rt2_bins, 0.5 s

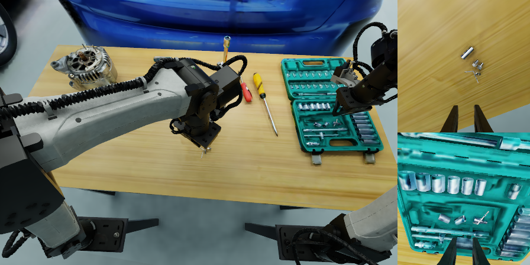R 364 -423 73, -2 1 -100, 15 -99 -1, 20. L 255 14 93, 4 -1 -100, -58 -81 -1, 19. Camera 57 -3 575, 41 3 -91, 4 -100 -2

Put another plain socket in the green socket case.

0 130 130 113 129 128 116 212 127 123 111 129 129 130 205
